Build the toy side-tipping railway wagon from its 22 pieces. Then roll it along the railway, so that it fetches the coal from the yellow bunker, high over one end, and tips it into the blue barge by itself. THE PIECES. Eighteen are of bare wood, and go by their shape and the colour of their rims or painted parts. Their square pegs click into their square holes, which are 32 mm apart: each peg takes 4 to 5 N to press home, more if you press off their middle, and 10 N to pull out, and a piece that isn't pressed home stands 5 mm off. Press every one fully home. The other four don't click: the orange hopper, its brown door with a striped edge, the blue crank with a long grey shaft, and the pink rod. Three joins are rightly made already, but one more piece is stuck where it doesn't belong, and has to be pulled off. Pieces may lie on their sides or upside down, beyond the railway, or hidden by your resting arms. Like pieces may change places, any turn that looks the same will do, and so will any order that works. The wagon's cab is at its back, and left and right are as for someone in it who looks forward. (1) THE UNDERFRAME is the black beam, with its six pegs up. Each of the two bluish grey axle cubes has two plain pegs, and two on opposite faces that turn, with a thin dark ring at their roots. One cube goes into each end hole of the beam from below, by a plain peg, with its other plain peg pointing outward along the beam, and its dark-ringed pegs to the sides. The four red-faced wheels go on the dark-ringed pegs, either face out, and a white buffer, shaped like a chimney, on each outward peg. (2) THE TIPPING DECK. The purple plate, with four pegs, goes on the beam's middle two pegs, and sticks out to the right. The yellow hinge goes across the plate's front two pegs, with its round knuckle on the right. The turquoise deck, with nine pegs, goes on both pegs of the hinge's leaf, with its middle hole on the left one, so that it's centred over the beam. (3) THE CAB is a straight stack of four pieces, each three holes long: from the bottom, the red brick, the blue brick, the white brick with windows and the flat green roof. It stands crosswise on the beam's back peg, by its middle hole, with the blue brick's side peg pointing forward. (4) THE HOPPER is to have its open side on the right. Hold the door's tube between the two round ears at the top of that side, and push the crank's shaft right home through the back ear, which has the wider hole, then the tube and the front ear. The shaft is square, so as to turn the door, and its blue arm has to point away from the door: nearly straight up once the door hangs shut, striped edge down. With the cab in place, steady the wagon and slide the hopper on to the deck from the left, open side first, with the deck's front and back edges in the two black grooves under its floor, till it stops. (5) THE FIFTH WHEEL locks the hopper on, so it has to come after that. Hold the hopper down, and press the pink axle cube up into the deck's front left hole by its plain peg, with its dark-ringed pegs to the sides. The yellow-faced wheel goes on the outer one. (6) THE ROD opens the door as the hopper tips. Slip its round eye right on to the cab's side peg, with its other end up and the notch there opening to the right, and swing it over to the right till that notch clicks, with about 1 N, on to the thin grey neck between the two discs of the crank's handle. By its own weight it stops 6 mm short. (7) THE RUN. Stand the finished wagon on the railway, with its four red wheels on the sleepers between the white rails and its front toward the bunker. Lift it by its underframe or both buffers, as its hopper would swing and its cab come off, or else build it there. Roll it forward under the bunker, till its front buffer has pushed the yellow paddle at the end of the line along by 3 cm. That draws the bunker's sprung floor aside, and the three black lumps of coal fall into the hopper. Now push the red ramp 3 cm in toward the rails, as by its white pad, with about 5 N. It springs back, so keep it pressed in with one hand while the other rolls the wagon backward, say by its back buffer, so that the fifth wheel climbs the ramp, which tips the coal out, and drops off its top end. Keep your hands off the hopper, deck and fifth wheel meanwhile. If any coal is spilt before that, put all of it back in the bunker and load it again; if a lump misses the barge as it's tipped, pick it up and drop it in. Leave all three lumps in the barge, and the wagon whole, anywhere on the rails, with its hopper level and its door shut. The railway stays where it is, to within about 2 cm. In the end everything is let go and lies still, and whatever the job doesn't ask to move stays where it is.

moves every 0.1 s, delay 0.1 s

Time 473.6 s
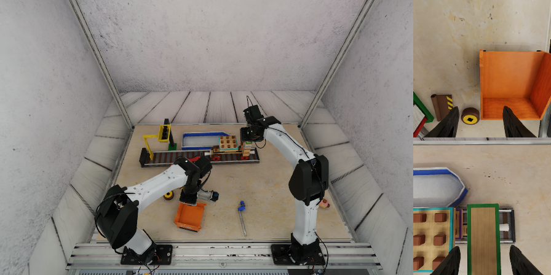C548 R552677403496586551600501505056 L482696330499600500478500402052

R497490509506500501500
R497489510506500502500
R497489511507501502500
R497489511507501502500
R497489511507501502500
R498489512507501502500
R498489512507501502500
R498483508506501502500
R498477504506501502500
